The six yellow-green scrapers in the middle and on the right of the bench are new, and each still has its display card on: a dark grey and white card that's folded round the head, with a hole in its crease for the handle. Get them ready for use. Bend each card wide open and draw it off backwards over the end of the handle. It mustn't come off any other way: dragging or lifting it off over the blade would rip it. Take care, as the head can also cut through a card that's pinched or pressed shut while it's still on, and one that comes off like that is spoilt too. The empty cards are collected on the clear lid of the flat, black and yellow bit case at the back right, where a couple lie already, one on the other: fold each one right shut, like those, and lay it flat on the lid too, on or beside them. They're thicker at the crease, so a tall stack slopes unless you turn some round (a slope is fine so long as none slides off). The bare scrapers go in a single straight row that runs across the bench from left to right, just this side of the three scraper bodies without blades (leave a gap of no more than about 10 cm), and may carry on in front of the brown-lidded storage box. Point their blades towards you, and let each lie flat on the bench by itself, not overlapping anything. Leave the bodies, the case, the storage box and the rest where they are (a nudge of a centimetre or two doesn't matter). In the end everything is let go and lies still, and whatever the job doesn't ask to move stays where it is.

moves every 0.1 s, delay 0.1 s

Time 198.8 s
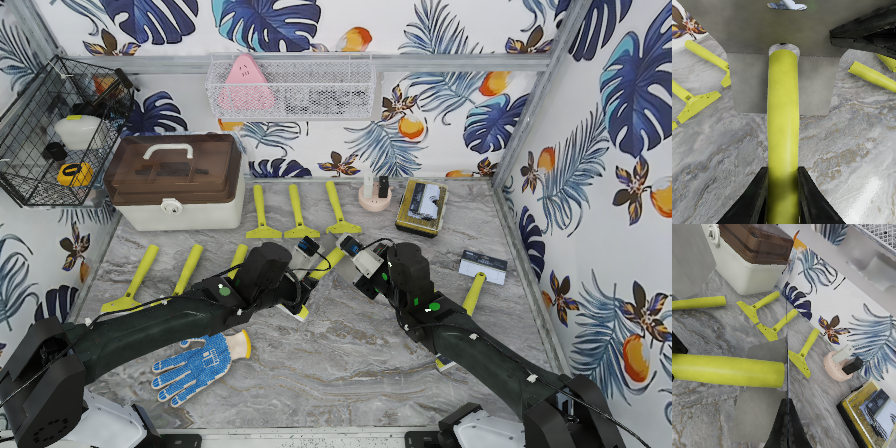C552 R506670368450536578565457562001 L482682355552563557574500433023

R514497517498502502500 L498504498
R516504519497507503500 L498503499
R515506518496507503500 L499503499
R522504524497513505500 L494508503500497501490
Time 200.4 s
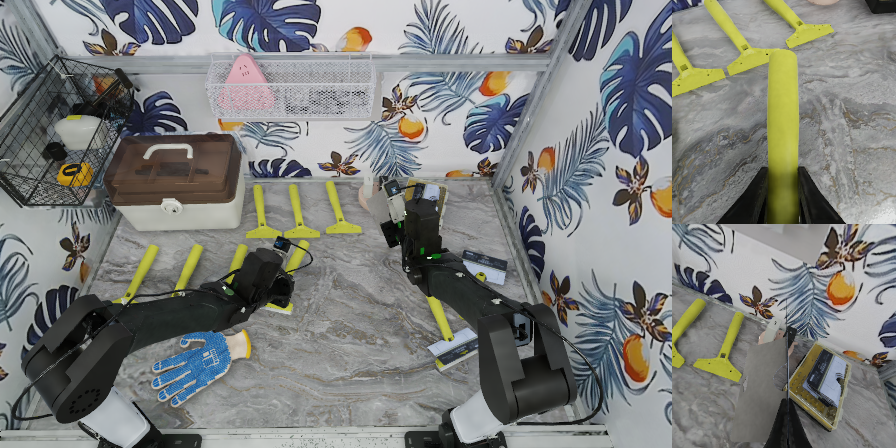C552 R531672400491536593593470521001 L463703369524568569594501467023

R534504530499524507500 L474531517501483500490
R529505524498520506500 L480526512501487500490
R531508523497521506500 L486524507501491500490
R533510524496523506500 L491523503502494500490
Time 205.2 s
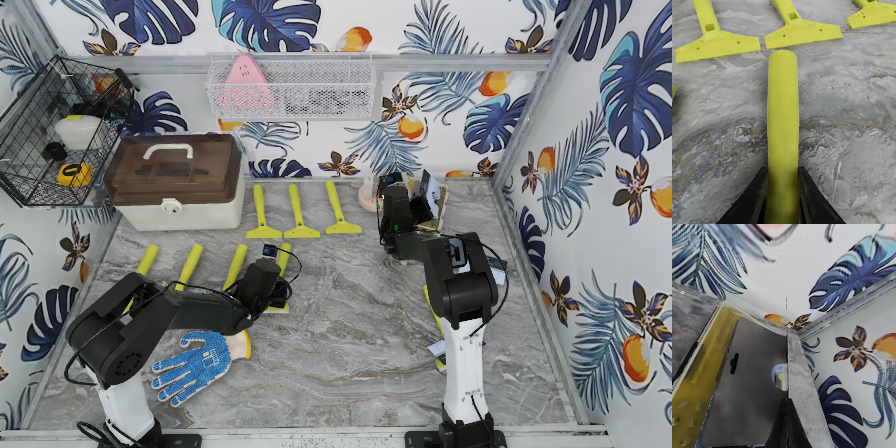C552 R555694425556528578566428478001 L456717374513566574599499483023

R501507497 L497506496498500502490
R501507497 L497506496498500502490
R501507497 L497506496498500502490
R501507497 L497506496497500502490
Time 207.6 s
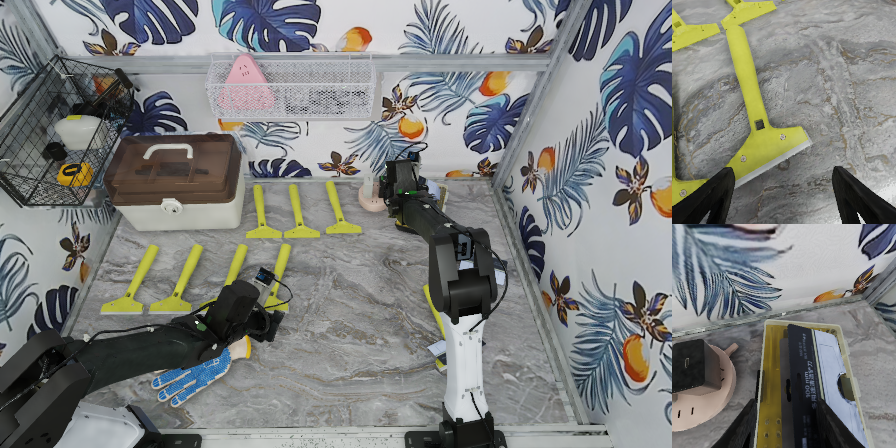C552 R546696433531560573594489468046 L456706349532570563588503452077

R495516503501500510500 L533477459507533489500
R497515502501499506500 L532480458507533489500
R498513502501499505500 L532480457507533489500
R499500503502499504500 L531487457507533489500
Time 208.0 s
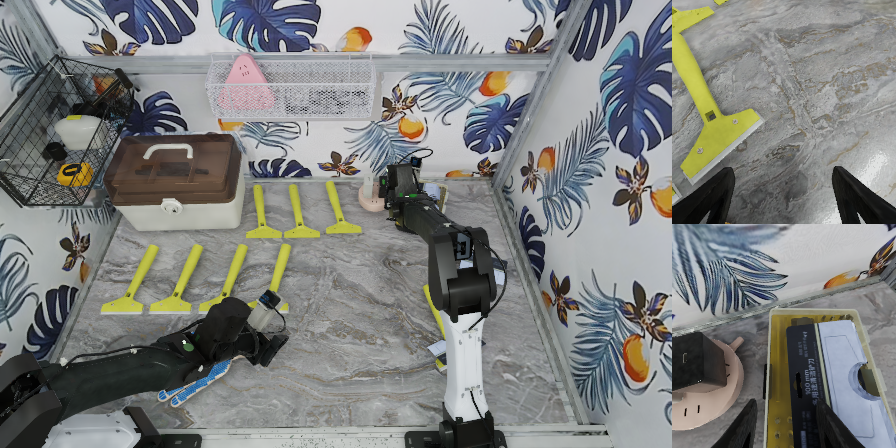C552 R545700433527562573594498467046 L461707334553568551569501428077

R499494502501499503500 L531492457506533489500
R500494502500499503500 L526488470506525489500
R499482500 L525487477506521489500
R499469498 L524488481506518489500
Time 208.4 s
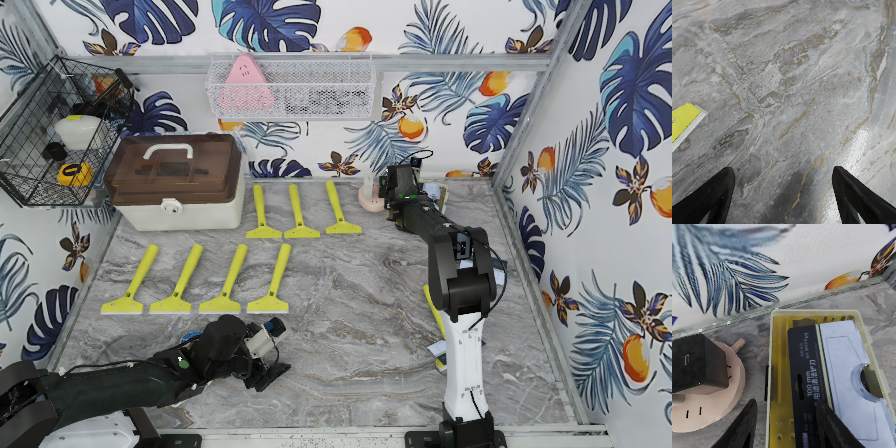C552 R545700433527562574595498467046 L464711325563567539553500415077

R498457489 L522488485505515490500
R497446481501500503500 L519486490505512491500
R498446484504500503500 L518479496505508490500
R502453475505501503500 L517478498505507490500
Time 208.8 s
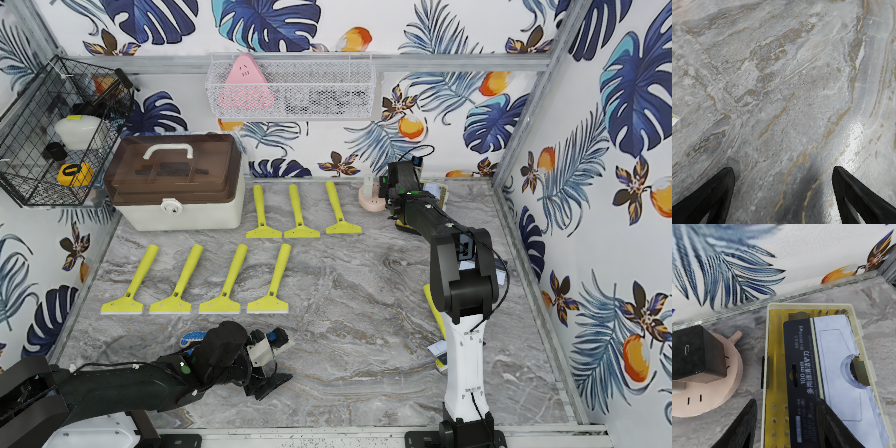C552 R545697430527566570594497467046 L466713321567566534546500411077

R506469466504502503500 L515480497504506491500
R508482463502502502500 L515481496503506491500
R510482466503503502500 L514482496503506492500
R512478469506503503500 L514482496503506492500
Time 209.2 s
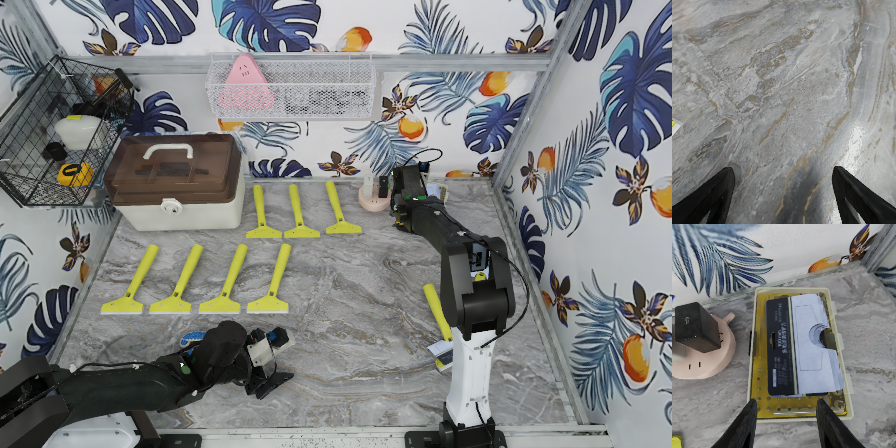C552 R547695418527569567594496466046 L467712322568564535545500411077

R515478466507504503500 L514482496503506492500
R512474478509503503500 L514482496503506492500
R512475480509503503500 L514482496503506492500
R514478478509504503500 L513482496503506492500
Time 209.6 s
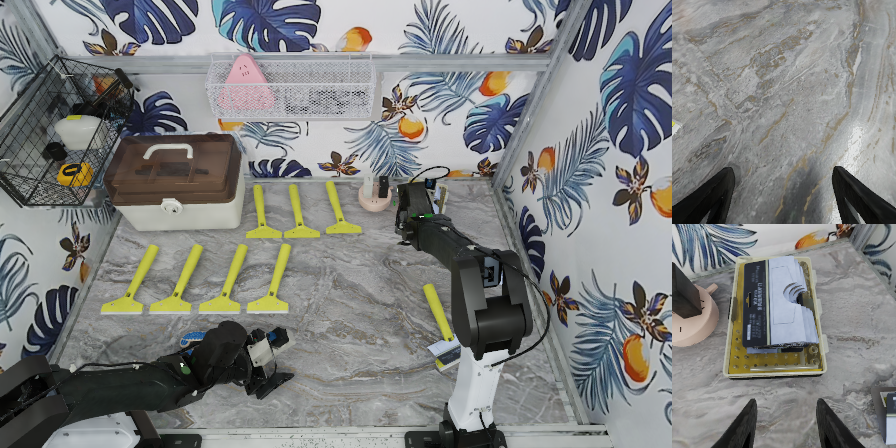C552 R550697406528570565593496465046 L467712322568564535545500411077

R517484468507505502500 L513482496503506492500
R513481478507504502500 L512484497502505493500
R513480480508504502500 L511485498502505494500
R515481477508504502500 L510485498502504494500
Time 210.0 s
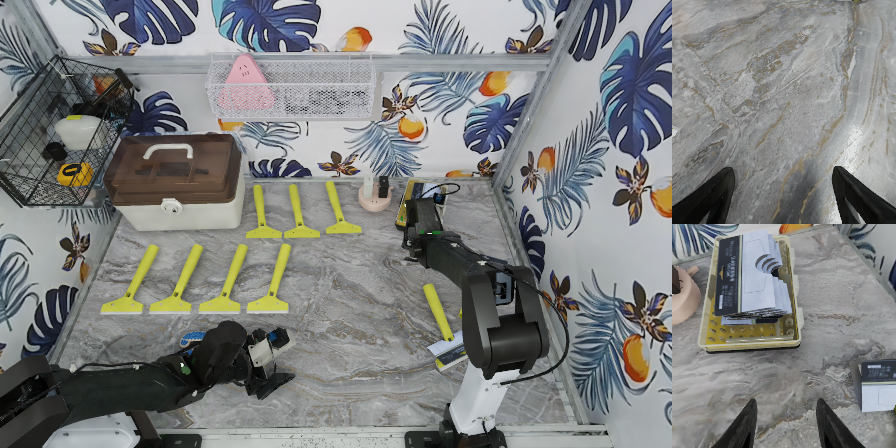C552 R553698396529571564592497462046 L468711321570563534544500410077

R518487467506505502500 L510485499503504494500
R515484477507504502500 L510485499503504494500
R513483479507504502500 L509486499503504494500
R513486477507503502500 L509486499502504494500
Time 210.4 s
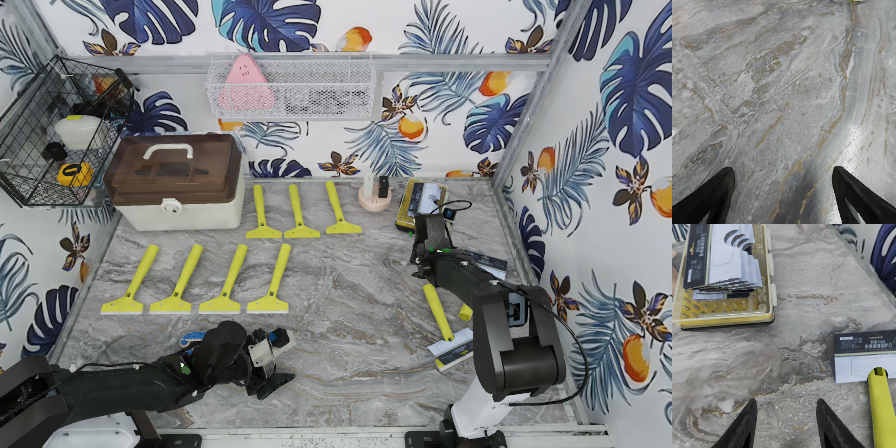C552 R558700386531572563591497459046 L468711321570563534543500410077

R516490467506504502500 L509486499502504494500
R513488477506503502500 L509487499502503495500
R511488479506503502500 L509487499502503495500
R511490477506503502500 L508487500502503495500
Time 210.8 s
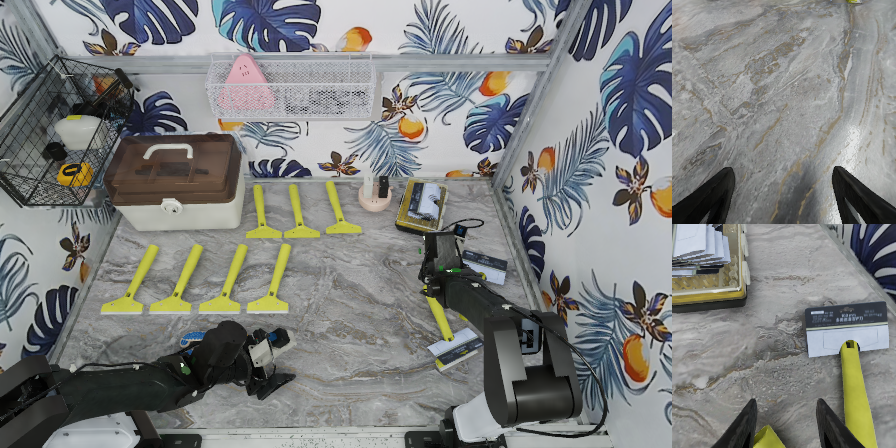C552 R562701375533572561590497456046 L468711321571563533543500410077

R514495466504503503500 L508487500502503495500
R511492476505502503500 L508487499502503495500
R509492480505502503500 L508487499502503495500
R507494481504501502500 L508487500502503495500
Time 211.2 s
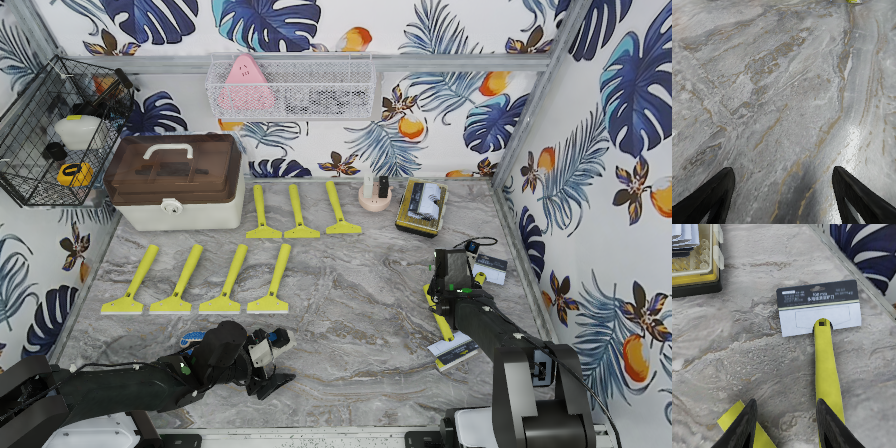C552 R567703365535572560588498452046 L468711321571563533543500410077

R507497477503501502500 L508487500502503495500
R507495480503501502500 L508487500502503495500
R506494485503500502500 L508487499502503495500
R504495490 L508487499502503495500
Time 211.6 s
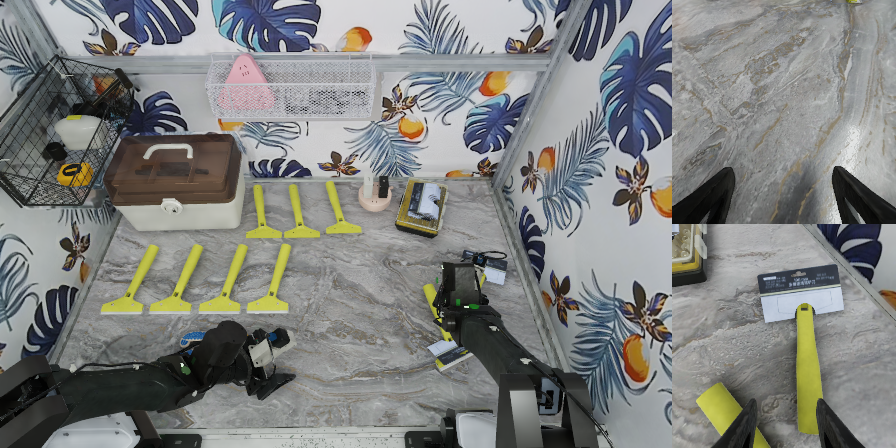C552 R569704358535572560587499450046 L468711321571563533543499410077

R503496491 L508487500503503495500
R501495492501499501500 L508487500503502495500
R501495492 L508487500503502495500
R502494492 L507488500502502495500
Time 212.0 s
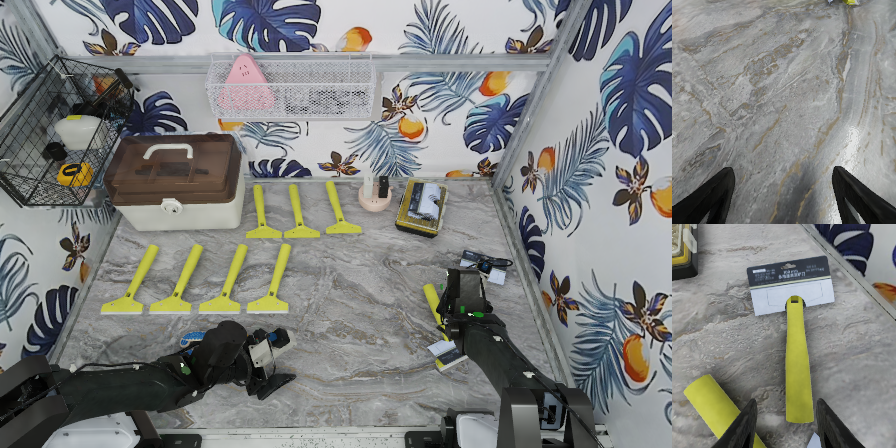C552 R571705355535572559586500449046 L468711321571562533542499409077

R503496491 L506488501502502496500
R503496491 L506489500502502496500
R501495494 L506489500502502496500
R500494498 L506489500502502496500
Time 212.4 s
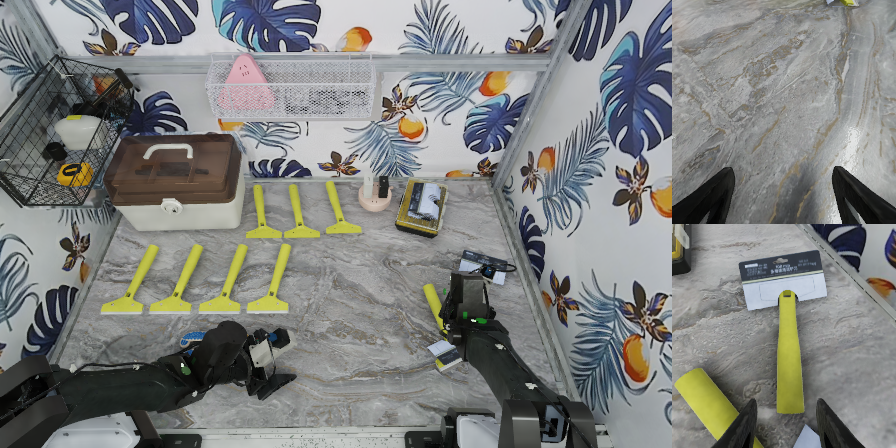C552 R572705352536572559586500448046 L469711321571562533542499409077

R499494500 L506489500502502496500
R499494500 L506489501502502496500
R499494500 L506490501502502496500
R499494501 L505492501502501497500
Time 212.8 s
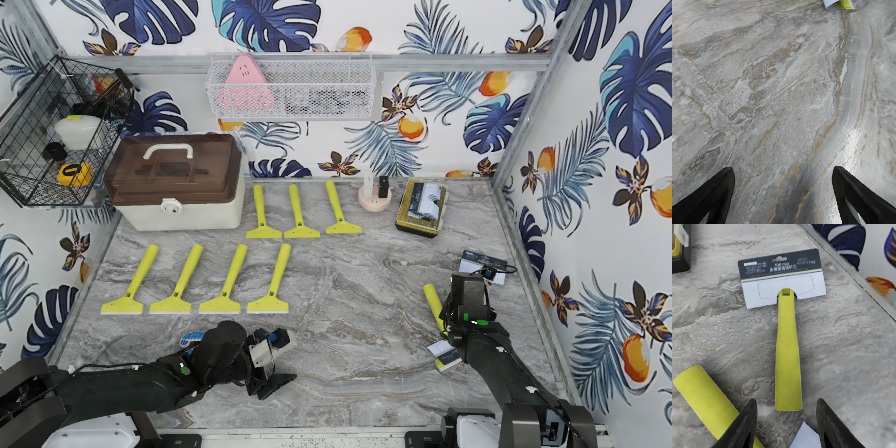C552 R572705352536572559586500449046 L469710321572561533541499409077

R499493501 L504493501
R499493501 L504494501
R499493501 L503494501
R499493501 L503494501
R499493501 L503494501
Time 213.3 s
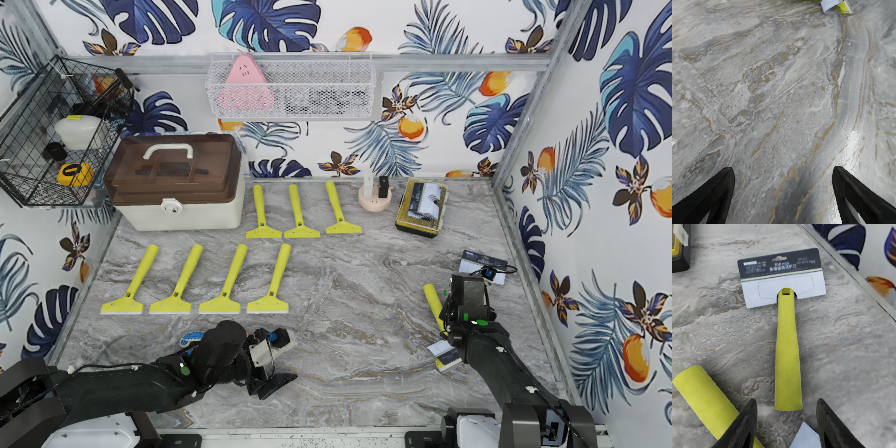C552 R572705352536572559586500449046 L469709321573560533541500409077

R500494501 L503495501
R500496501 L503495501
L503495501
L503495501
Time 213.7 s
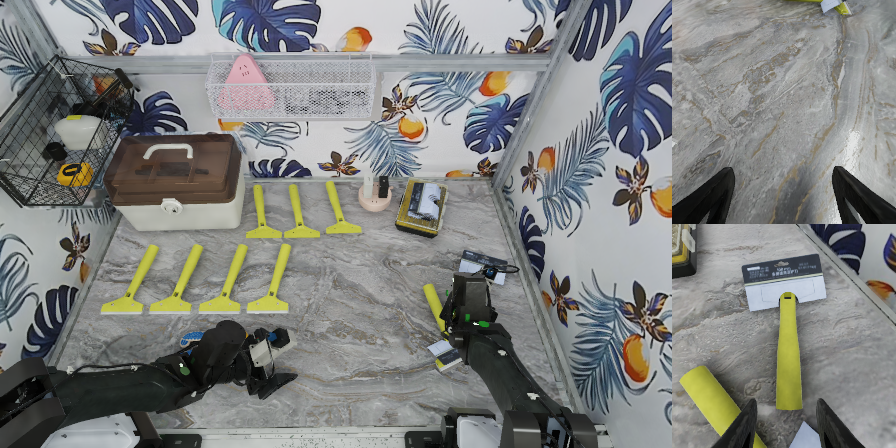C552 R572704352535572561586501450046 L469709321573560533541500409077

L503495501
L503495501
L503495501
L503496501
L502496501
L502496502
L502497501
L502497501
L501498501
L501498502
L501498502
R502503502500501500508 L501498502
R504507503500501500508 L501498502
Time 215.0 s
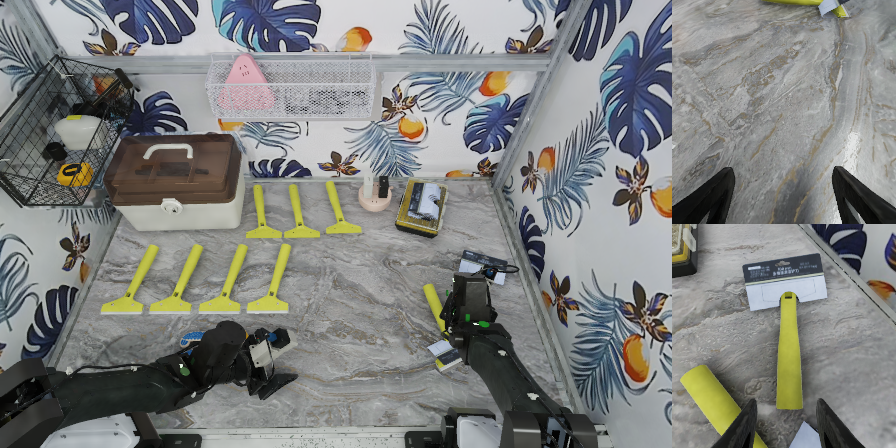C552 R572704352534572561586501450048 L470709320574559533540500409077

R506514505500501500505 L501498502
R506519507 L501498502
R505520506 L501498502
R503517506 L501498502
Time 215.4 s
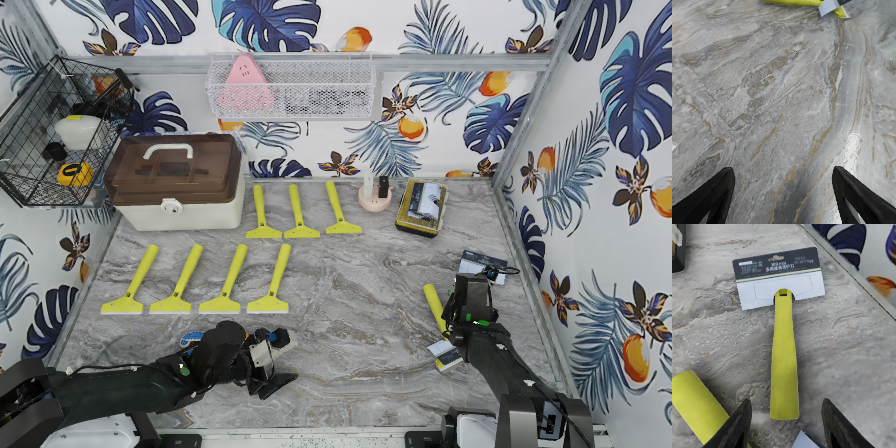C552 R574709352535573558586500448054 L470708320574559533540500409077

R502512507 L501498501
R501510507503499500500
R500511506
R500510504
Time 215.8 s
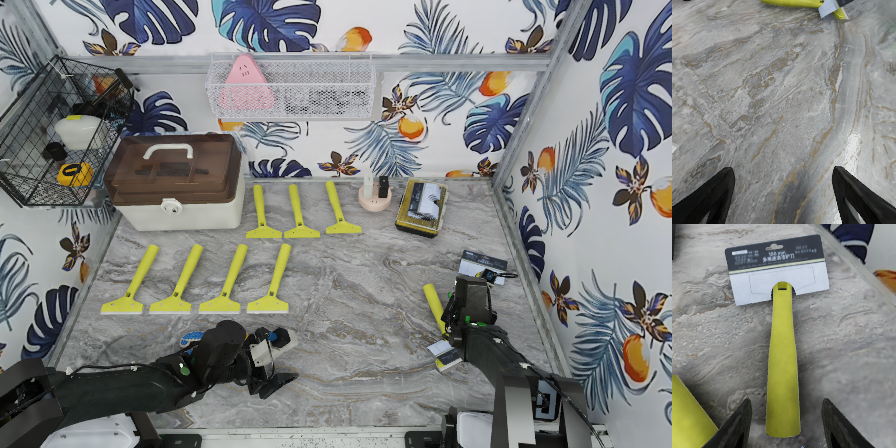C552 R574712354535573559586500449054 L470708321574559533541500409077

R500510504
R501510504
R501509503
R500507501
